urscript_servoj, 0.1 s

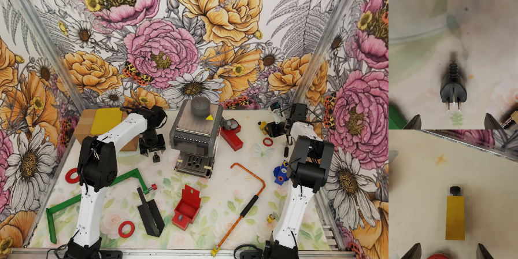R joints -18 130 98 -22 -25 -30, 558 -411 77, 65 23 -73, 34 -94 1, 53. L joints -21 132 114 -72 0 -35, 416 137 64, 1 -1 -100, 23 -97 1, 62. Camera -124 -52 883, 64 1 -77, 1 -100 -1
servoj([-0.3055, 2.2686, 1.7168, -0.3909, -0.4355, -0.5256]) # right
rq_move(114) # right
servoj([-0.3745, 2.3093, 1.9850, -1.2541, 0.0034, -0.6173]) # left
rq_move(90) # left

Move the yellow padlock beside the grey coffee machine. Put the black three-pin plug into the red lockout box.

servoj([-0.3093, 2.3092, 1.7389, -0.3453, -0.4549, -0.5265]) # right
rq_move(117) # right
servoj([-0.3745, 2.3094, 1.9850, -1.2541, 0.0010, -0.6173]) # left
rq_move(92) # left
